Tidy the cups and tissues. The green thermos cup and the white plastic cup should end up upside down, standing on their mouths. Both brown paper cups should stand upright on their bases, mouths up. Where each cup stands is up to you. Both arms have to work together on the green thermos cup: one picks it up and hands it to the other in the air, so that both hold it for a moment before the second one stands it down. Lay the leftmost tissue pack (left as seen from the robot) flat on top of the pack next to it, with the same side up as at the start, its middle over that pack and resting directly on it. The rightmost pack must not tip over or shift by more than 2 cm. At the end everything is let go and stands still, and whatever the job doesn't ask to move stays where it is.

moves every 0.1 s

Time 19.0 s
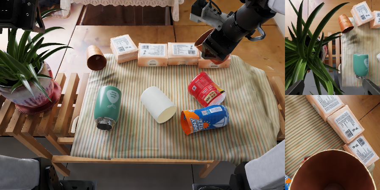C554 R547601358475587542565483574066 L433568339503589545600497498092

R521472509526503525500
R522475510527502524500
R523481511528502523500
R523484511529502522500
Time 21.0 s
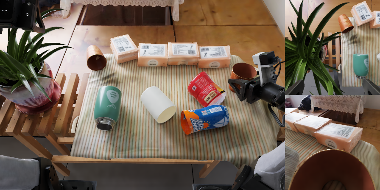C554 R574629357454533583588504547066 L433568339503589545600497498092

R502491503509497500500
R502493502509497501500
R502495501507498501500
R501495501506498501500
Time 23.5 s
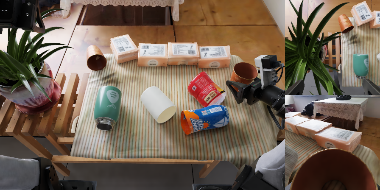C554 R574630358451525584587501550091 L433568339503589545600497498092

R500503500
R500503499
R500503499
R500503499
R500502500
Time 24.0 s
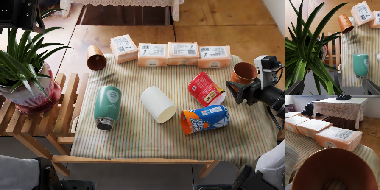C554 R574630358451525584587501550091 L433568339503589545600497498092

R503497494 L504506511501498500500
R506493487 L509512523501496500500
R508488479 L515520532502494499500
R508481475 L519526537502493499500
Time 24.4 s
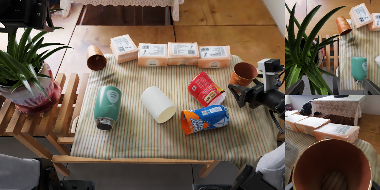C554 R577630354454527585588503547091 L436571343504589545600496499092

R504477476502497499500 L518525535503492499500
R501476477502496499500 L518523536504490500500
R499476478501496501500 L519523537505489500500
R501472479501496501500 L520525537505489500500
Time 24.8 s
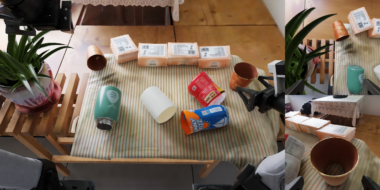C554 R579626347455527585589502546091 L444579352502589546600496504092

R501475486502496500500 L513518528504491500500
R501469491503496500500 L513518528505491500500
R500464493503496501500 L515519530505490500500
R501455493503497501500 L521526533504490500500
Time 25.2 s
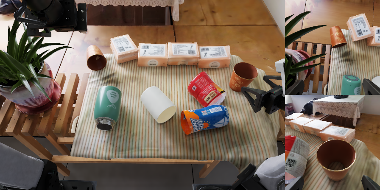C554 R580620344454528584588503547091 L449585360499588548599495510092

R502460495504497500500 L515521526503492500500
R500459497503497501500 L514521526504492500500
R499457499502497502500 L516520527505491500500
R501449501502498501500 L522526532505491500500
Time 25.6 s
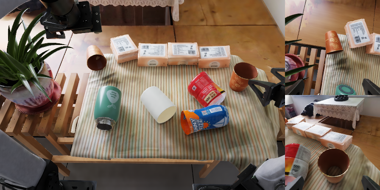C554 R582612345453528584588503548091 L455592367497587550599495516092

R500455501503498500500 L516523525503493500500
R497468498503498501500 L515523525503492500500
R495482496502498502500 L515522526504491500500
R495485497502498502500 L522526531504491500500
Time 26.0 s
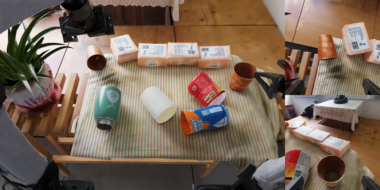C554 R583606345454528584588502548091 L460600373494587550598494521092

R496484498503498501500 L517520525504493500500
R497484498503498500500 L517515527505492500500
R498484499504498499500 L518510532508491500500
R500486500504499499500 L524514537508491500500
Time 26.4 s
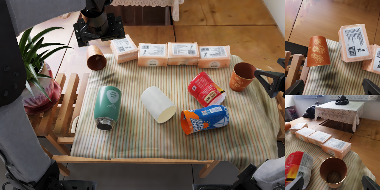C554 R582603345452526584587502549091 L466608380491586550596495526092

R500492499 L526520538507491500500
R500498499 L524520537506491500500
L521516535507491500500
L515508527506492500500
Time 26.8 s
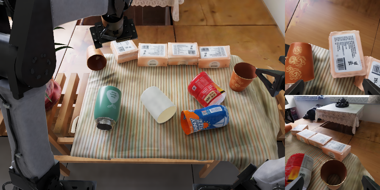C554 R582602345452525584587501550091 L473616389488586550595494532092

L511507523506494500500
L509506521505495500500
L508508521505496500500
L508509519504496501500
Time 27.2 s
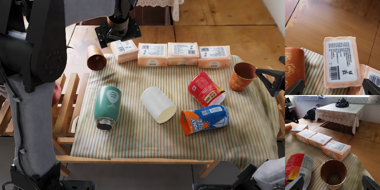C554 R582602345452525584587501550091 L475619393487585552593492535092

L507508516503497501500
L507505515503497501500
L507504514503497501500
L506505513503497501500
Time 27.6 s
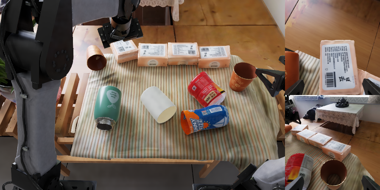C554 R582602345452525584587501550091 L477621396487584552593492536092

L506506512503498501500
L505506510502498502500
L505504509503498502500
L504501508503498501500
